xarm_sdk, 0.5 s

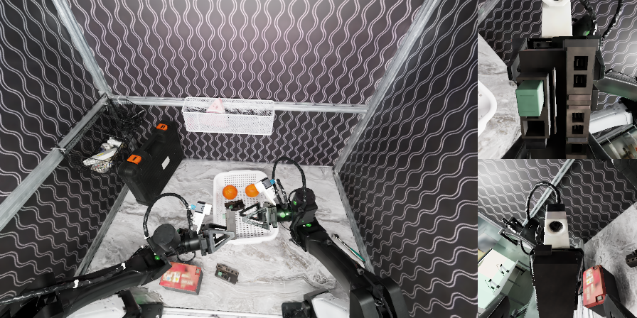R 223 -75 304, -10 100 2, 62 7 -78, 81. L 181 -26 275, 19 -98 6, -63 -8 77, 41. Camera -74 -43 884, 68 -2 -73, -1 -100 1
right.set_servo_cartesian([223.2, -74.8, 303.5, -88.9, -39.0, 4.9])
right.set_gripper_position(735)
left.set_servo_cartesian([181.1, -25.9, 275.5, 85.4, -39.1, 14.1])
left.set_gripper_position(370)

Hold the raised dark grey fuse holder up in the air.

right.set_servo_cartesian([223.5, -73.8, 304.5, -88.9, -39.2, 4.5])
right.set_gripper_position(743)
left.set_servo_cartesian([183.1, -26.1, 272.1, 86.0, -39.3, 14.1])
left.set_gripper_position(0)
